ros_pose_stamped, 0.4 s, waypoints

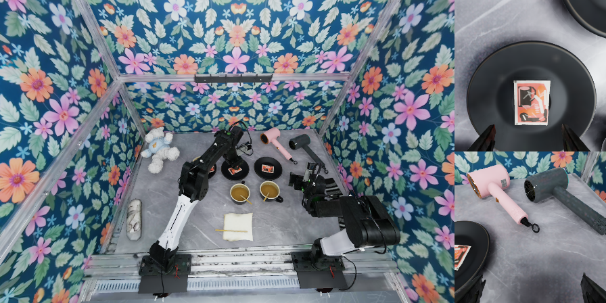R 369 -323 80, 91 -10 -41, -12 -99 -3, 96. L 453 14 66, 10 -19 -98, -86 -52 1, 62. Camera -126 67 876, 64 -2 -77, -2 -100 0
right_pose: {position: {x: 0.3687, y: -0.3228, z: 0.0802}, orientation: {x: 0.838, y: -0.061, z: 0.543, w: 0.019}}
right_gripper: {position: 0.0962}
left_pose: {position: {x: 0.4529, y: 0.0138, z: 0.0662}, orientation: {x: 0.866, y: -0.487, z: 0.094, w: 0.060}}
left_gripper: {position: 0.0624}

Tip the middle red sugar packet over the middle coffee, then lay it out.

right_pose: {position: {x: 0.3688, y: -0.3228, z: 0.0803}, orientation: {x: 0.837, y: -0.062, z: 0.543, w: 0.019}}
left_pose: {position: {x: 0.4479, y: 0.0118, z: 0.0195}, orientation: {x: 0.865, y: -0.489, z: 0.097, w: 0.060}}
left_gripper: {position: 0.0635}
